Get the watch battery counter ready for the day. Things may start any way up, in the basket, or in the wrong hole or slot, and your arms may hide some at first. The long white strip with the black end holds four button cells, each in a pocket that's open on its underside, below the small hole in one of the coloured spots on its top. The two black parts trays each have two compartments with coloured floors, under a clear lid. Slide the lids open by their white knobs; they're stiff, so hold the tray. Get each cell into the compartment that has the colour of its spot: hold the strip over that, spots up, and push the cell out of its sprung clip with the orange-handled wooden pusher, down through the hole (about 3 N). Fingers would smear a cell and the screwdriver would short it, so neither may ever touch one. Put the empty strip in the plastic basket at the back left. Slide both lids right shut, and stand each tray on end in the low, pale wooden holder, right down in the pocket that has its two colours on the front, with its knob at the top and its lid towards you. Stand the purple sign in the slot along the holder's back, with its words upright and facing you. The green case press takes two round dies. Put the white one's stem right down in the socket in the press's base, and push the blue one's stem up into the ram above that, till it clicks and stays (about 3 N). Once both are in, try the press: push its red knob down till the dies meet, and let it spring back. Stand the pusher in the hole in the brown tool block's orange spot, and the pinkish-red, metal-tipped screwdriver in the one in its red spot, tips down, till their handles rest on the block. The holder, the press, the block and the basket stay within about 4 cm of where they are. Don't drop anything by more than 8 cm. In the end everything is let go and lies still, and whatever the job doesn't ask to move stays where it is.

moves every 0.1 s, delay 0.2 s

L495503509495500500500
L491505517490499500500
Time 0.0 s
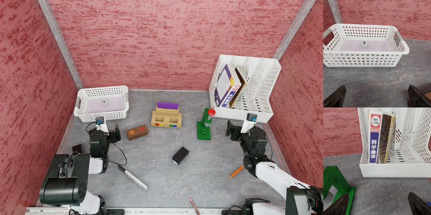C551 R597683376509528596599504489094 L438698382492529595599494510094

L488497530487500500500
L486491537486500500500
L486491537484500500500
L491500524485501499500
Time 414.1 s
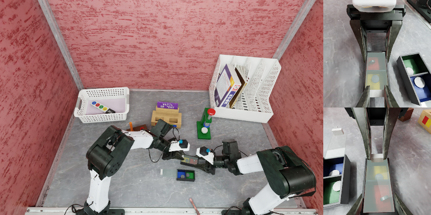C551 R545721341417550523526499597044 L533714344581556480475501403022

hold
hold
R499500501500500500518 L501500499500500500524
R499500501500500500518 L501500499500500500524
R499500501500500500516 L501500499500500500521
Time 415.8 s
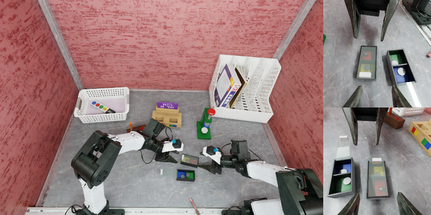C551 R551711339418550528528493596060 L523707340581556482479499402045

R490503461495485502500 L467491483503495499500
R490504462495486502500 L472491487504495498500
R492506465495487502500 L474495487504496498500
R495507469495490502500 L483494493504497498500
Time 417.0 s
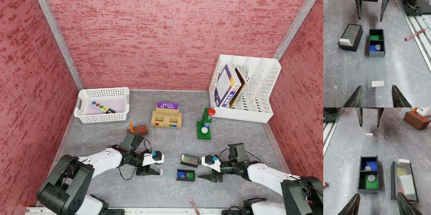C551 R548712328416552514513495599060 L503708327581557491491498400045

R498503484495495502500 L492495498
R498503484495495502500 L494495499
R498503485495495502500 L497495500
R498503485496495502500 L498495501
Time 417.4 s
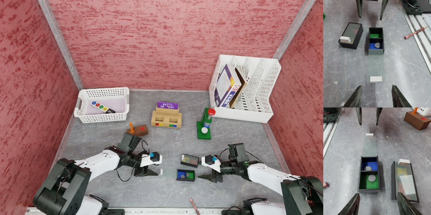C551 R548712327416552513513495599060 L501708326582557493492499400045

R498502487496496502500 L498495501
R499502489496497502500 L498495501
R499503489496497502500 L498495501
R499503489496497502500 L498495501
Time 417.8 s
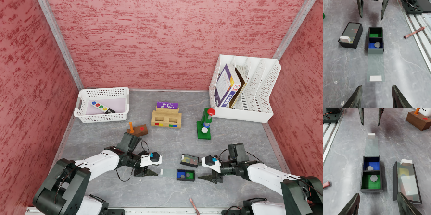C551 R547712327415552512511496599060 L501708326581558493492499400045

R499503489496497502500 L499495500
R499503489496497502500 L499496500
R499503489496497502500
R499503490496498501500
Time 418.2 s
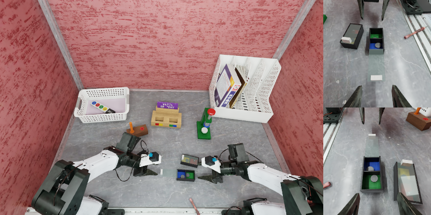C551 R547711326415551511511496599060 L500707326582557494492501400045

R500503493497499501500
R500502496
R500501498
hold
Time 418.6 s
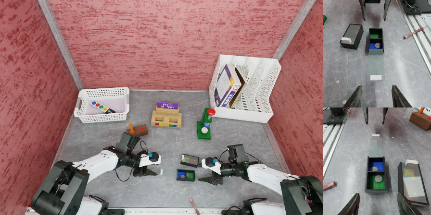C551 R547712324414550509509499600060 L500707326582557494492501400045

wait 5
R492505506 L507504505
R485508511 L512507508
R483508514 L515509509
R485507514 L515510507
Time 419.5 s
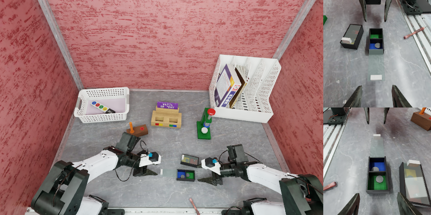C551 R546713324414550507508500600060 L500707327582557494492501400045

R488507512503503499500 L514509507
R491507509503504499500 L511509506
R494508508502504498500 L507511503
R496507507503504498500 L504513501500497502500
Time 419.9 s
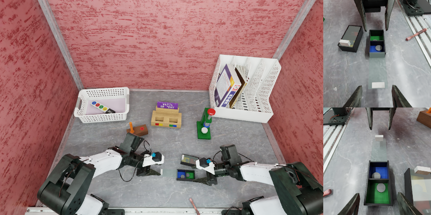C551 R541716324413549503505502600060 L504709327583556492491500400045

R496507507503504498500 L503514500500497502500
R497507505503504499500 L503514499500498502500
R497507505502504499500 L504513499500498502500
R497506506503504499500 L504512500500498502500
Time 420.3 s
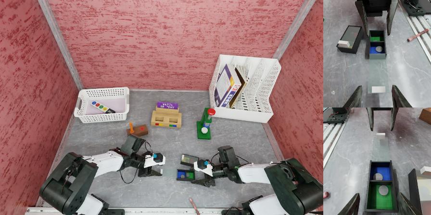C551 R539718323413549503505502600060 L505711327583555493491501400045

R497503508503504499500 L502511501500498503500
R498501509503504499500 L501509502500498503500
R499500509502504498500 L501508502500498503500
R500500509502504498500 L501508501500498503500
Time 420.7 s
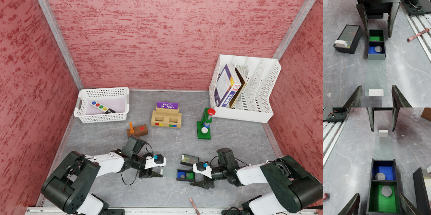C551 R539720322413549504505501600060 L506712326584555493491501400045

R500501508502503498500 L501508501500498503500
R500501508502503498500 L500508501500498502500
R500500508502503498500 L500508501500498502500
R500500508502503498500 L500508501500498503500
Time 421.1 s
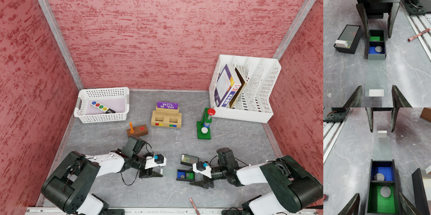C551 R538720322413549505506501600060 L506712326583555493491501400045

R500500508502503498500 L500508501500498503500
R500501507502503498500 L500508501500498503500
R500500508502503498500 L500507501
R500500507502503499500 L500507501
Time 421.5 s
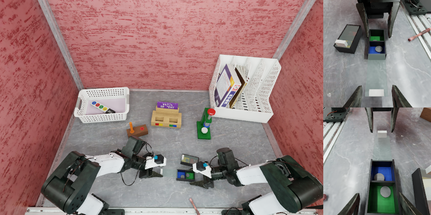C551 R539720322413549505506501600060 L506712326583555493492501400045

R500499507502502499500 L500507501
R499499506 L500507501
R500499506 L500507501
R500499506 L500507501
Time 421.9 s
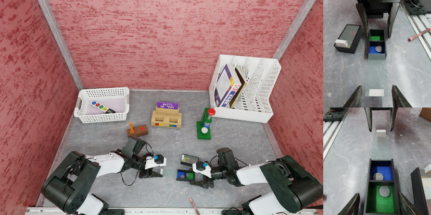C551 R539720323413550505507501600060 L506712326583555494492501400045

R500499506 L500506500
R500499506 L500503501
R500499506
R499499505
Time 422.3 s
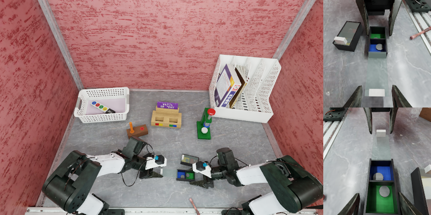C551 R539720323413550506507501600060 L506714326582556495493501400045

R499499505
R499498504
R499498504
R498497503
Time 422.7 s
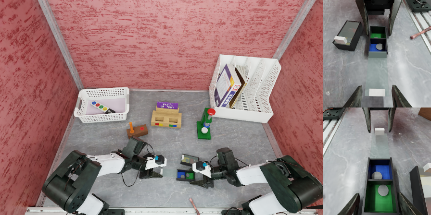C551 R539721323414551507508500600060 L506714326582557495493501400045

R498497503
R498497503
R498497503501501501460 L500500500500500500460
R498497503501501501460 L500500500500500500460
R499497503501500501460 L500500500500500500475
R499497503501500501460 L500500500500500500479
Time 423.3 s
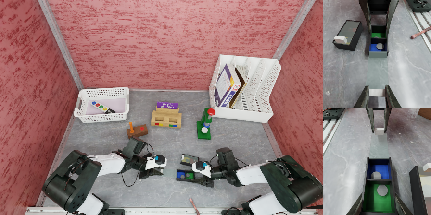C551 R539721323414551507508500600044 L506714327582557495493501400023

R499497503501500501460 L500500500500500500479
R499497503 L500500500500500500479
R499497503
R499497503
R499497502
R499497502
R498497502
R498498502
R499497502
R499497503
R499497502
R498498502
R498497502
R499497502
R499497502
R499497502
R499498502
R499497502
R499498502
R499498502
R498498502
R498497502
R499497502
R499498502
R499498502
R498497502
R499498502
R499497502 L503500500
R499497502 L506500500
R498498502 L508499500
R498498502 L509499500
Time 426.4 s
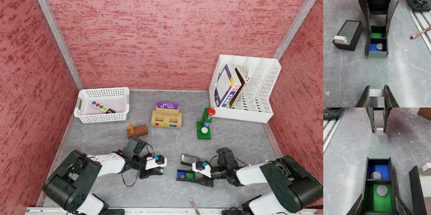C551 R539721324414551507508500600044 L506714326582557495493501400022

R498498502 L509499500
R499498502 L509499500
R499498502 L510499500
R499497502 L510499500
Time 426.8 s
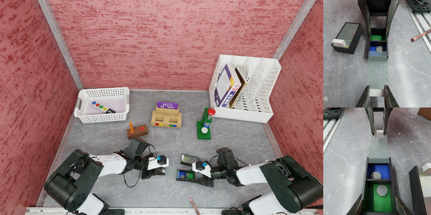C551 R539721324414551507508500600044 L509714326582557495493501400022

R499498502 L510499500
R499498502 L510499500
R499498502 L510499500
R498498502 L509499500
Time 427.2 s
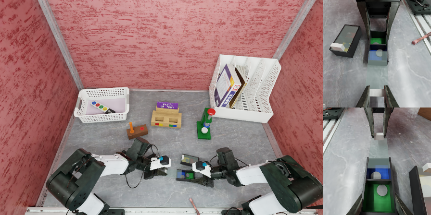C551 R539721324414551507508500600044 L511714326582557495493501400022

R498498502 L510499500
R498498502 L510499500
R499498502 L510499500
R499498502 L510499500
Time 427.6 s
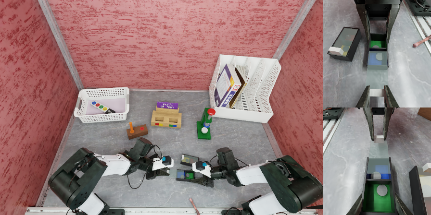C551 R539721324414551507508500600044 L514714326582557495493501400022

R499498502 L510499500
R499497502 L509499500
R499498502 L510499500
R498498502 L510499500
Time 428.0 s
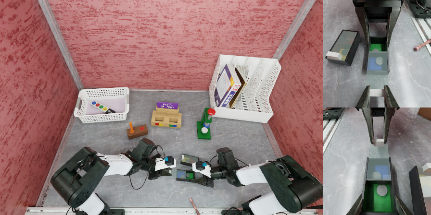C551 R539721324414551507508500600044 L516714325582557495493501400022

R498498501 L510499500
R499498502 L510499500
R499498502 L510500500
R499498502 L510499500
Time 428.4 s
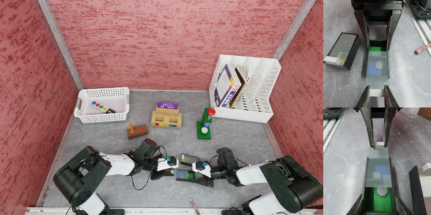C551 R539721324414551507508500600044 L519714325582557495493501400022

R498498502 L510499500
R498498502 L510499500
R499498502 L510499500
R499498502 L511499500
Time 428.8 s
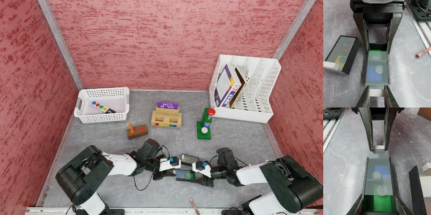C551 R539721324414551507508500600044 L521714325582557495493501400022

R499498502 L511499501
R498498502 L510499501
R499498502 L510499501
R499498502 L510499500
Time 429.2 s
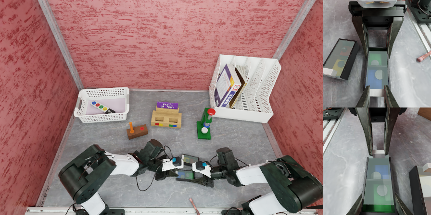C551 R539721324414551507508500600044 L524714325582557495493501400022

R499498502 L510499500
R498498501 L511499501500500499490
R498498501 L513499500
R498498502 L500500500500500500490
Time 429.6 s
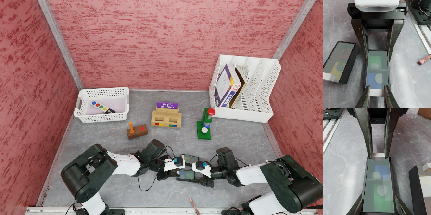C551 R539721324414551507509500600044 L526714325582557495493501400022

R498497501 L500500500
R498497501
R498497501
R498497501501499501518 L500500499500500500524
R498497501501499501518 L500500499500500500524
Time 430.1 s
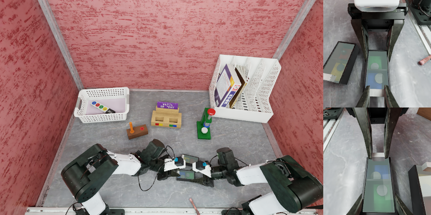C551 R539721324414551507509500600044 L526714325582557495493501400022

R498497501501500501516 L500500500500500500521
R499500498
R500501496
R500502495
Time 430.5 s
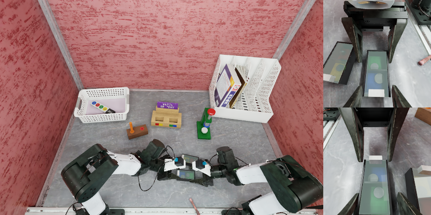C551 R538720325414550509509499600060 L526714325582557495493500400045

R501503494
R505494488 L490490496
R510485482 L481480491
R507477486501498498500 L472473500501498499500
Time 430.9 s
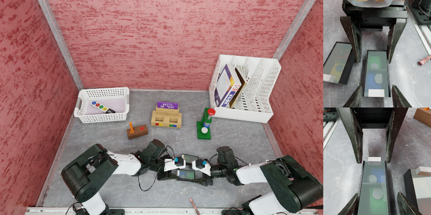C551 R538719326414550509509498600060 L526714325582557494493500400045

R502478490500497497500 L467472511502496497500
R498484495499496495500 L466479518500496498500
R498493495497497490500 L464487517499496499500
R500501492497497485500 L464489516499496498500
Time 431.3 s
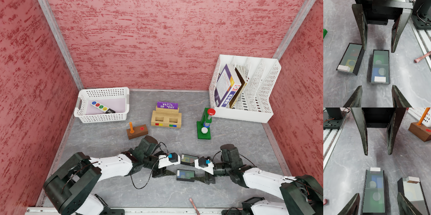C551 R538709326413547512509491599060 L519706328584555501499503400045

R502508489496498481500 L465487518500496496500
R505512490496499483500 L475488512500498496500
R506512491496500482500 L475490511500498495500
R507512493497500481500 L473490513501497495500
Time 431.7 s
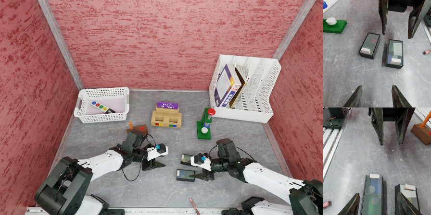C551 R536705326417555509504491599060 L507704336583555508509502400045

R504508494498499480500 L467489519502494494500
R505508495498500483500 L473489515502495495500
R507511494498500482500 L474490514502495495500
R508514493497501480500 L472492515502493495500
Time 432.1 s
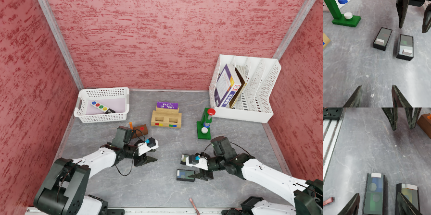C551 R534704325425566508502491600060 L497703343584553516518501402045

R506513494497500479500 L466493519502491494500
R507511495498501482500 L473494515501493495500
R509512496498502481500 L473497513501492495500
R509512494498502479500 L471499515501490495500
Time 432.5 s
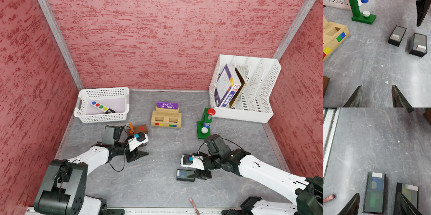C551 R533704325435576507499490600060 L487703350583550526530501405045

R507510495498502477500 L465500518502487495500
R508509496498503476500 L464504514502486496500
R511510496498504476500 L469505509502486496500
R513512495498504477500 L473505506502488496500
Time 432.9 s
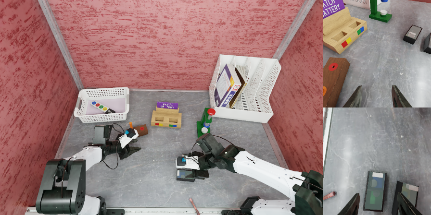C551 R532704325447584507497490599060 L476703356579548538543501410045

R514512495498504481500 L480502505503490496500
R514510495498505477500 L488498504503494497500
R512509496499506473500 L496497502502498498500
R511508496499506470500 L499496501
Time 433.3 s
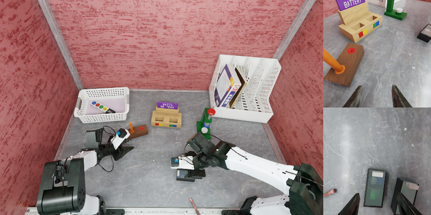C551 R531705325462592508497490599060 L468706358574546549555500417045

R516508496498507468500 L499497500
R521509494497509466508 L499497500
R522509493495509465508 L499497500
R520509493495508470505 L499497500
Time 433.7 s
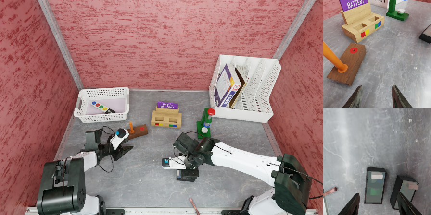C551 R528705325483598509499491600062 L467706359574545550556501417045

R519508494495507475500 L499497500
R518506494495506479500 L500497500
R514505494495504482500 L501497500
R512505494495503483500 L501498500
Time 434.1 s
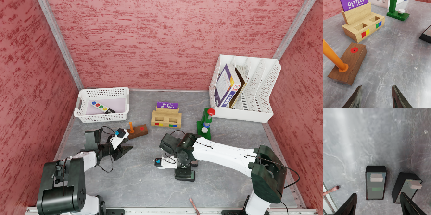C551 R527707326503600505504495600068 L467706359573545551557500418045

R512505494495502484500 L501498500
R513505494496502485500
R515504493497501487500
R517503493497500488500
